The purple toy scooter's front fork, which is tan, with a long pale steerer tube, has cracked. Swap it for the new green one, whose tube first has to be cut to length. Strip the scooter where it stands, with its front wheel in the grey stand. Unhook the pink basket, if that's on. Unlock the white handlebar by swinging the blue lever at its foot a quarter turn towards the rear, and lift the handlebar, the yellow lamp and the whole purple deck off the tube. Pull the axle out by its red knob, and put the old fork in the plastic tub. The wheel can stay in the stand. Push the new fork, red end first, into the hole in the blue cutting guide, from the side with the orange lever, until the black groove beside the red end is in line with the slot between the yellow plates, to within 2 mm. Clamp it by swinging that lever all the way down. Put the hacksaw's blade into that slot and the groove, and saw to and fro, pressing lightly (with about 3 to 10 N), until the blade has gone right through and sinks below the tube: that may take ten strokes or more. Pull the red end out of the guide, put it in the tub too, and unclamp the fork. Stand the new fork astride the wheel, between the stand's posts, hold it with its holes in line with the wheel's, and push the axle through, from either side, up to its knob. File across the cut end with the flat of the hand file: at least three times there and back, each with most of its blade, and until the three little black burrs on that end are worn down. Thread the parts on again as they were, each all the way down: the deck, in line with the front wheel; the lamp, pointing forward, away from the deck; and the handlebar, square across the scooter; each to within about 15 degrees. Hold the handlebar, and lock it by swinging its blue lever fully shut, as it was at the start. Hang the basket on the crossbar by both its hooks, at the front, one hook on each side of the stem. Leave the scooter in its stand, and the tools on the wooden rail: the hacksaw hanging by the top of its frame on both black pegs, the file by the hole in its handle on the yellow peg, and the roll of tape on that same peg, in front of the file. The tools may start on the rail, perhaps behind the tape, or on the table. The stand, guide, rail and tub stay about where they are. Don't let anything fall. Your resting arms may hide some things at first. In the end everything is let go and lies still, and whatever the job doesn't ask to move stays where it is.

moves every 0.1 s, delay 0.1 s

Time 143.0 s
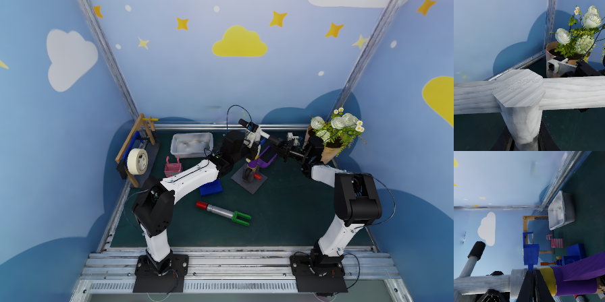C549 R552661399415506553505600497000 L535646391564528571574500433024

L500469501
L500463501503500498490
L501456501504500497490
L502450502506500495490
L503450503507500494490
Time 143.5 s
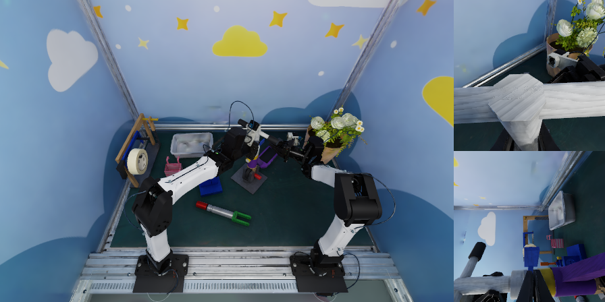C549 R552661399415506553505600497000 L534646390562536569574500433024

L503451503508500492490
L504451503510500491490
L503454503510500491490
L502462502508500493490
L502464502508500493490
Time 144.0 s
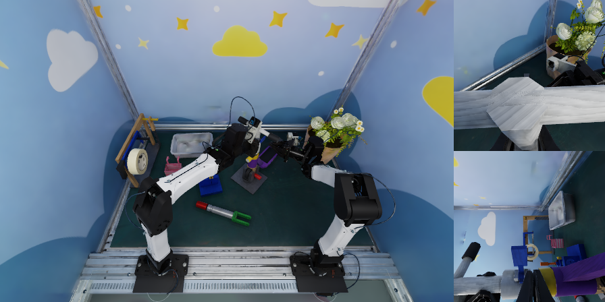C549 R552661399415506553505600497000 L535642391563534570574500433024

L502466502507500493490
L501474501506500495490
L500482500504500496490
L500490500502500498490
L499497500
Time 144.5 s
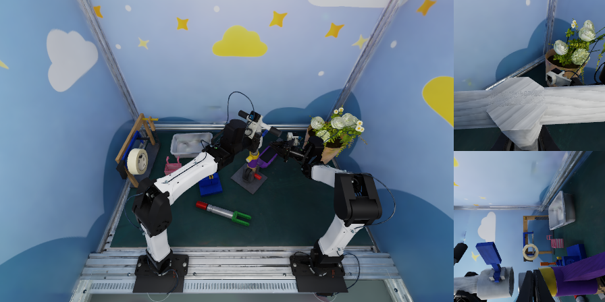C549 R552661399415506553505600497000 L535632391565525572574500433024

L500502500
L500505500
L500505499
L500505500
L500505500
L500505500
L500505500
L500505500
L500505500
L490500510499498501490
L479496521499496501490
L473492528499495501490
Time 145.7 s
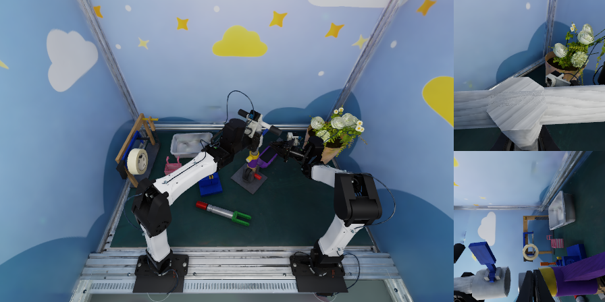C549 R552661399415506553505600497000 L534632393564526573575500434024

L469496536499493501490
L473508537498493502490
L479522536496493503490
L485540536494493504490
L488548536494492504490
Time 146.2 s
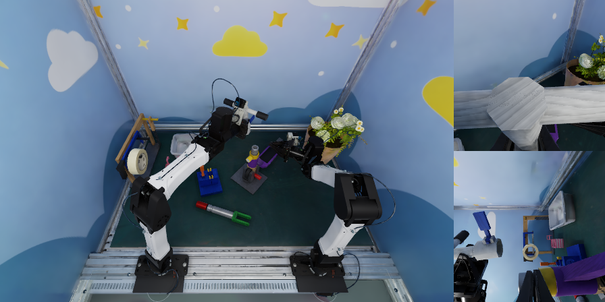C549 R552661399415506553505600497000 L521628406555524580583500444024

L488547535495492503490
L490548533496491502490
L491551531497490501490
L492555529497489501490
L494560528497489501490
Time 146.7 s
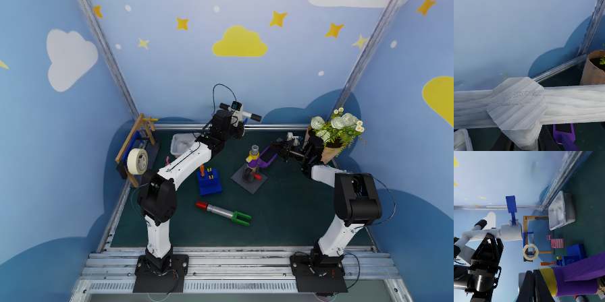C549 R552661399415506553505600497000 L518641415546529584587500452024

L494561528497489501490
L494559527498489500490
L494557526498489500490
L493557525498488500490
L493557524498488500490
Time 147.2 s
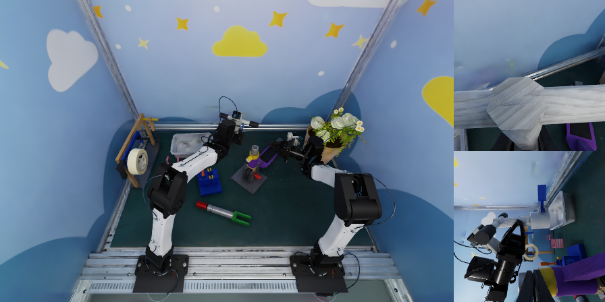C549 R552661399415506553505600497000 L517659423537532588592500461024

L492558523498488500490
L492560523498489500490
L492560523498489500490
L492559523498489500490
L492553522499489500490
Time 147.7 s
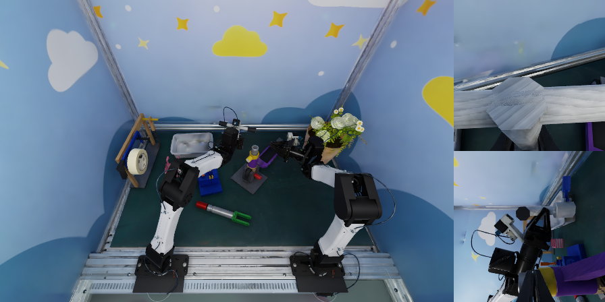C549 R552661399415506553505600497000 L516678430526535590596501472024

L492542521500489500490
L492530519501491499490
L493524515502493498490
L494523511502495498490
L494524508501496499490
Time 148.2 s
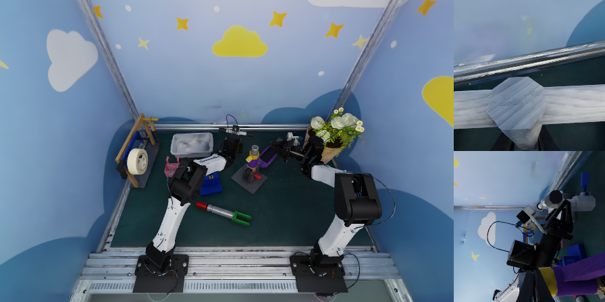C549 R552661399415506553505600497000 L515689435520535592598501479024

L494526507500496500490
L494527505499497500490
L494526505499497500490
L494527504499497500490
L494528504499497500490
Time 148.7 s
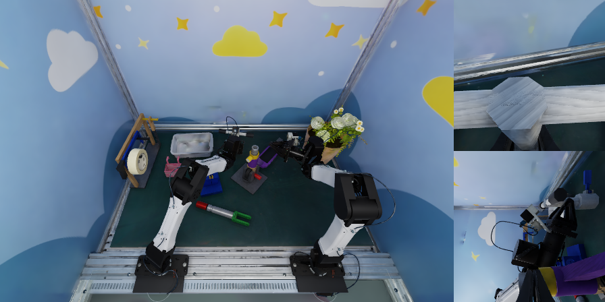C549 R552661399415506553505600497000 L515691435519533592598500480024

L494530503498497501490
L494529503498497501490
L494527502498498501490
L494525502498498501490
L494523502498498501490
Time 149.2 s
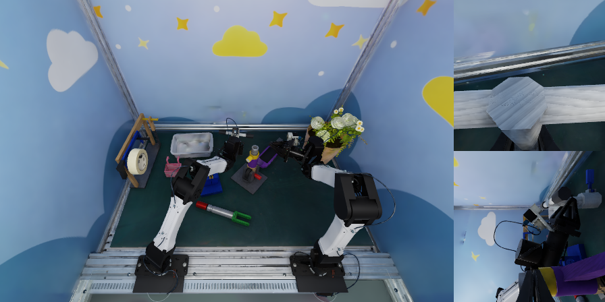C549 R552661399415506553505600497000 L515692436519532593598500480024

L494524501497498501490
L494524501497498501490
L494523501497498501490
L495517500
L496508500
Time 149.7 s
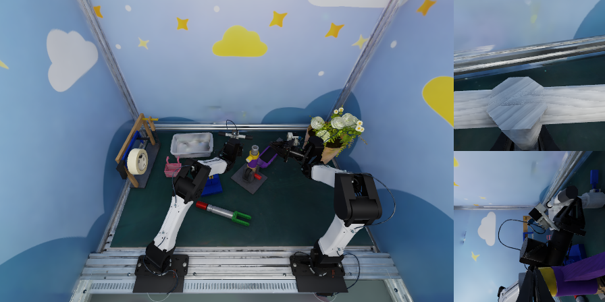C549 R552661399415506553505600497000 L514698436517535592598500481024

hold
hold
hold
hold
L500499499500500500532
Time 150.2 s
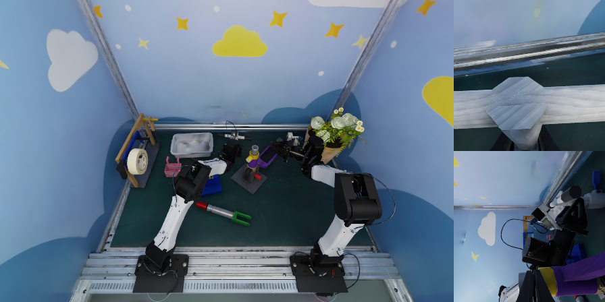C549 R552661399415506553505600497000 L514698436517535592598500482025

L500499499500500500532
L500499499500500500526
hold
L500501498
hold
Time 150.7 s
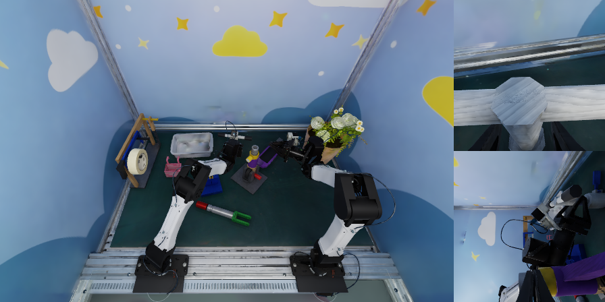C549 R552661399415506553505600497000 L513698436517534593598500482054

hold
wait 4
R500500491505499494500 L499489493
R500501482510497488500 L498480486
R499501476513496483514 L498466481
R498499475516495480507 L499450481
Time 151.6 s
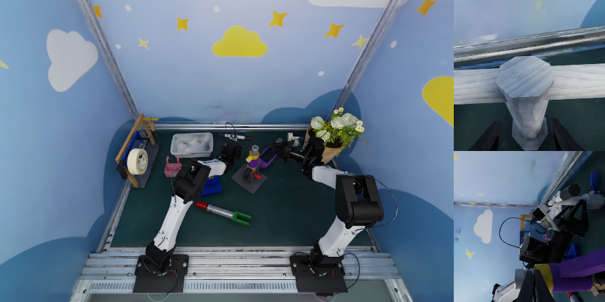C549 R552660395415509552516598508006 L511697432516538591598501483054

R497502477515495480515 L498443479504502498500
R496508479514494480509 L497447474503504499500
R497512484509496484507 L497464478502505500500
R497512486507496486516 L494473476501509500500
R495510487507497487516 L493479472501514500500
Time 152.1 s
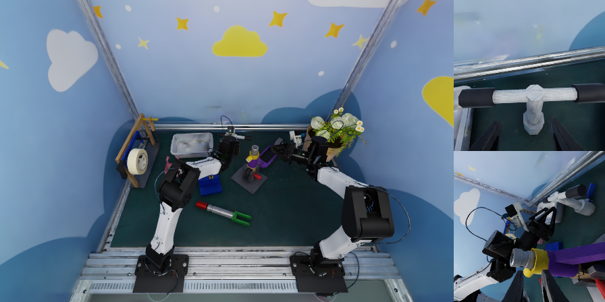C549 R552660389415517550533591525025 L508680425518534592598500481054

R494507487508497486509 L491478466502517500500
R495505489507497489500 L494473477504515499500
R495505489507497489517 L495464479507516497500
R496505490507497488517 L496463476507518497500
R495504489508497487509 L492466468506520498500
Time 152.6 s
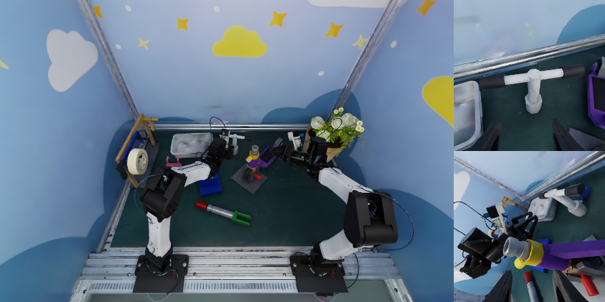C549 R551661386416524549545581537049 L501675411533536587594500465054

R495502490506497490500 L496469475506517498500
R495501492507497489516 L497468475506517498500
R495500492508497489516 L497471472505519498500
R494500492509497487509 L493473465504520499500
R495497493508497490500 L496477472504517499500
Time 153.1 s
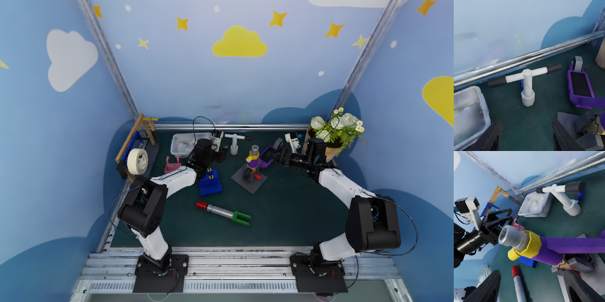C549 R550662382418530549554571546065 L494664401548530583587499450054

R495496494508497489514 L497476470504518500500
R495496495509497489514 L497479468503520500500
R494495495510497488507 L492481463501521501500
R495493496509498490500 L495483469502518500500
R494493495511497487511 L503489478501514500500
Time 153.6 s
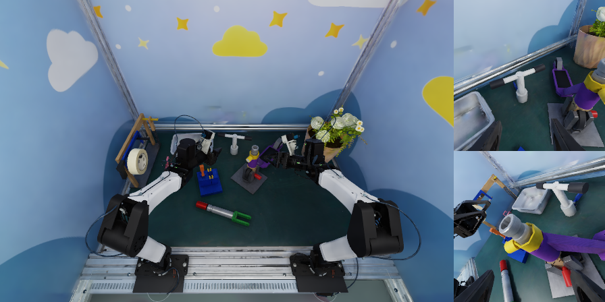C549 R548663380421535549560559554078 L489655391560526576579500438054

R492493495513496484511 L508500487500511501500
R490493495516495481509 L508506493498508501500
R490493495517495480500 L506505495499506501500
R491495497518496479500 L504503497500504501500
R492495498518496479500 L504502498500504501500
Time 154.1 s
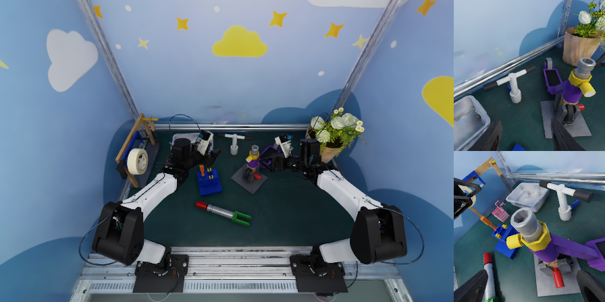C549 R544663378425543551566535567091 L490654388565526572574500433054

R491494501518496478500 L503502499500503501500
R491493503518496478500 L502502499
R491494506514497484500
R493497507509499489500
R495500508505500494500
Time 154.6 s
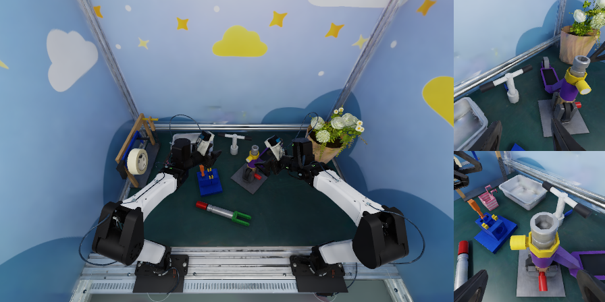C549 R540662378433549556566505575091 L491654388566527570572501431054

R494501509503501496500
R492501510502500497500
R491501511
R491498511
R493496509
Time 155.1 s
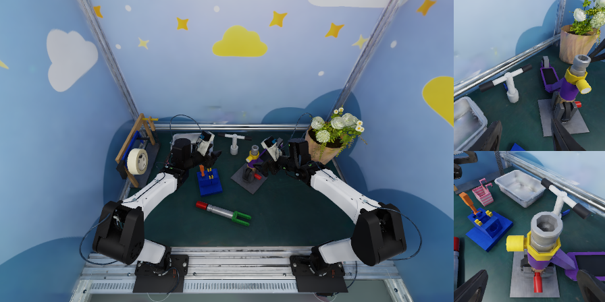C549 R539665380435551556566502575091 L491655388566527570572501431054

R494494507
R495494506
R495494506
R495494506
R495495506
R495496504
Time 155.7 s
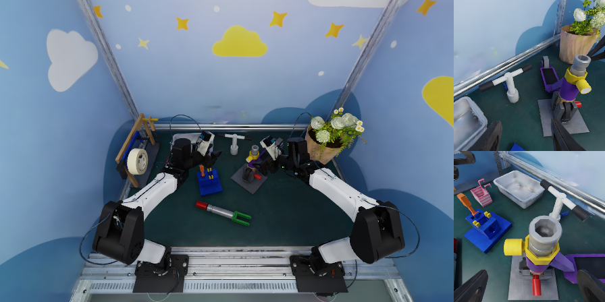C549 R538663381435550557566501575091 L491655388566527570572501431054

R497499502
hold
hold
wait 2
R496503505
R491507509
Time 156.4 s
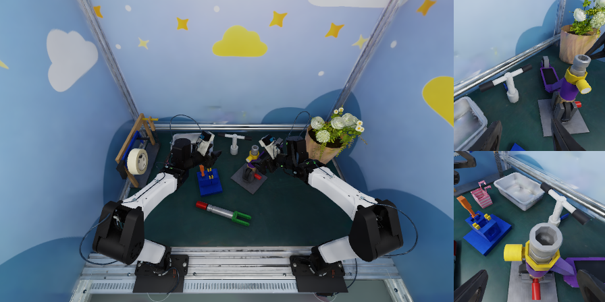C549 R538663382434550557566500575091 L491655388566527570572501431054

R488510511
R488509510
R491506508
R495501506
R496500506
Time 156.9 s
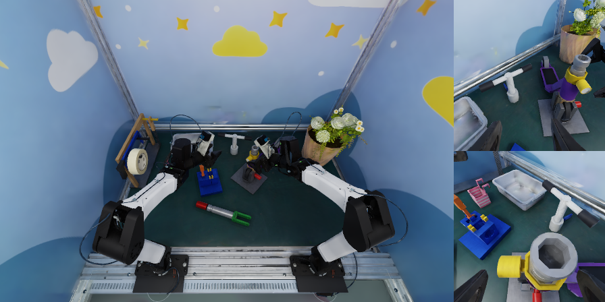C549 R533667386434551556565501576091 L491655388566527570572501431054

R495501506
R494503506
R495503504
R496503503
R496502504
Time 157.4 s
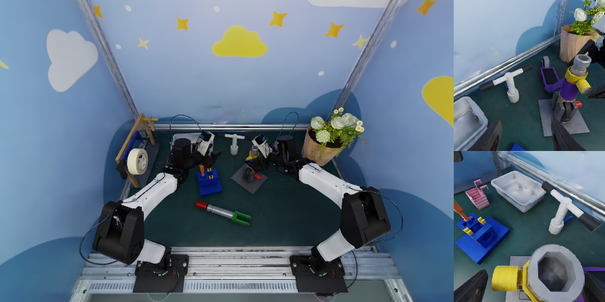C549 R531668388435550557565500576091 L491655388566527570572501431054

R497501503
R498501502
hold
hold
hold
hold
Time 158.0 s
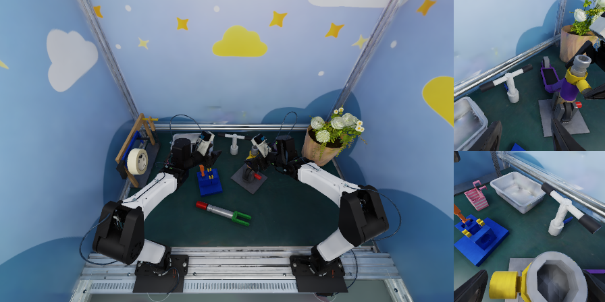C549 R531668388435550557566500575091 L491655388566527570572501431054

R499501500500500500494
R500501500500500500494
R500501500500500500488
R500501499500500500488
R500501499500500499488
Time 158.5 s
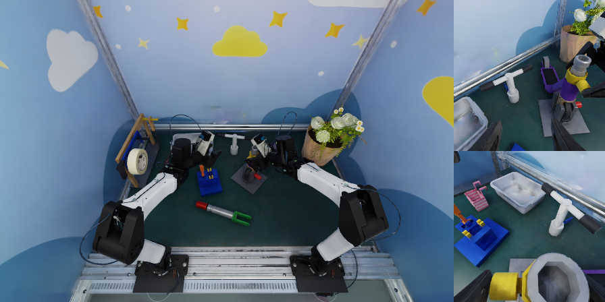C549 R531668388434550557566500575075 L491655388566527570572501431054

R500501499500500499488
R501501499500500499488
R501501500500500500488
R501501500500500500494
R501501500500500500494
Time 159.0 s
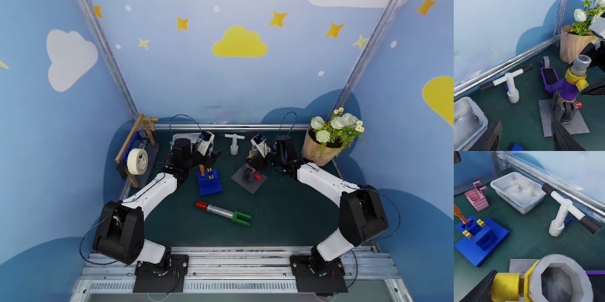C549 R530668388434550557566500575069 L491655388566527570572501431054

R501501500500500500494
R501501500500500500504
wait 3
R501492499
R501482499
R500473499
R500465498
R500462497
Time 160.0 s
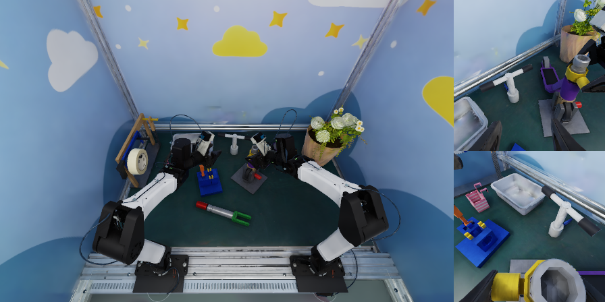C549 R530664389434549557566500575069 L491655388566527570572501431054

R502463495
R503463494
R503462493
R503471492
R503480492
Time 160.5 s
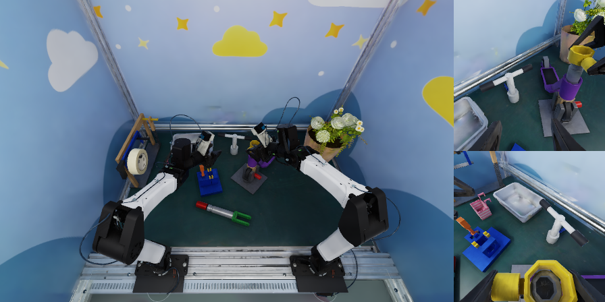C549 R530652390434549557566500575069 L491655388566527570572501431054

R503489492
R503491493
R502490494
R501488495
R500489497
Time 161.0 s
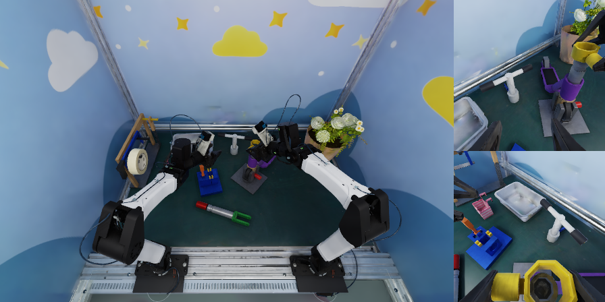C549 R530652388435551556566501575069 L491655388566527570572501431054

R500493499
hold
R500502500
R500502500
R500502500
R499502500
hold
R500502500
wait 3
R509490492499506500500
R520479483499512500500
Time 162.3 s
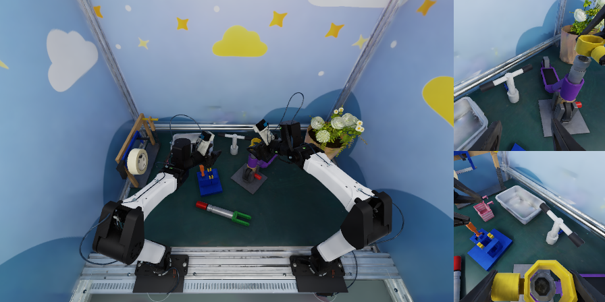C549 R531649387436550558567500574069 L491655388566527570572501431054

R534484483499516500500
R544494486500518500500
R548513492497518499500
R536522500495514498500
R533525502496512499500
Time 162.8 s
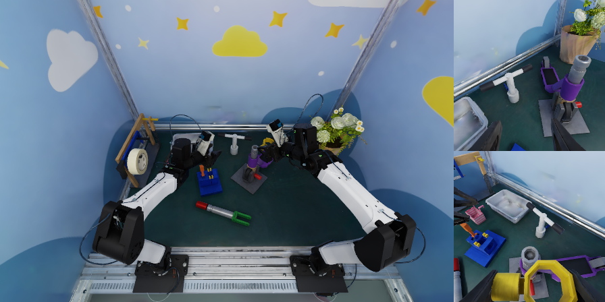C549 R546645382447549569579500561069 L491655388566527570572501431054

R534524499497511499500
R540525497499512500500
R531513500501510500500
R528512501502509501500
R530515503503508501500
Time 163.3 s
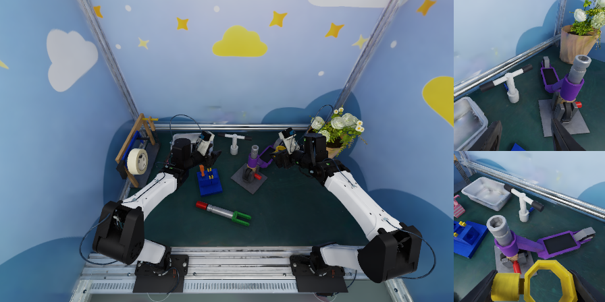C549 R558653380456552573586501551069 L491655388566527570572501431054

R536523501502509500500
R527517501502507500500
R523515501503505500500
R524516501504504500500
R531523500503506500500
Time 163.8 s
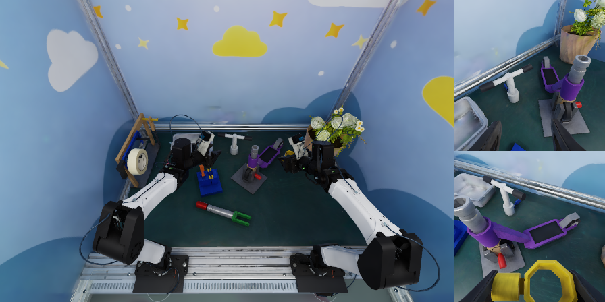C549 R569661379463552577590502543069 L491655388566527570572501431054

R524517501503504500500
R521517501503503499500
R523517502504503499500
R529524501504504499500
R523519501503503499500
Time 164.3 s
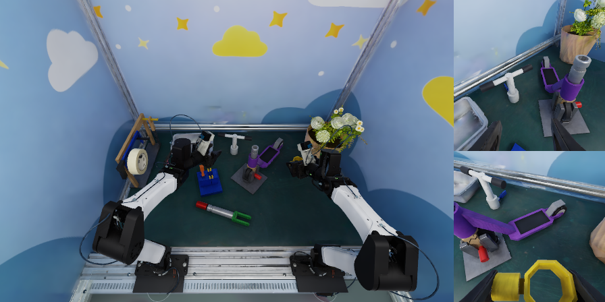C549 R582671379470553580594502534069 L491655388566527570572501431054

R520519502504502499500
R521520503504502499500
R527530502503503499500
R521526502501503499500
R519526503502502499500
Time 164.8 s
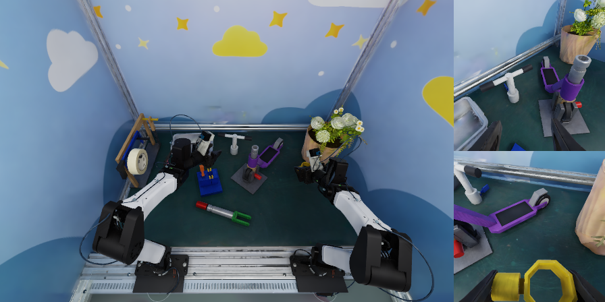C549 R593681378477552582597502526069 L491655388566527570572501431054

R521525505503502498500
R526532504503503498500
R521526503501503499500
R518525503502502499500
R520524506504501498500
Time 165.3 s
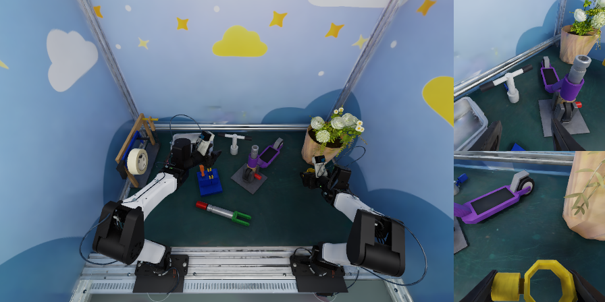C549 R601689379482552583598502520069 L491655388566527570572501431054

R525534505503502498500
R519528502
R517525505503501498500
R516521509504500498500
R517527509503501498500
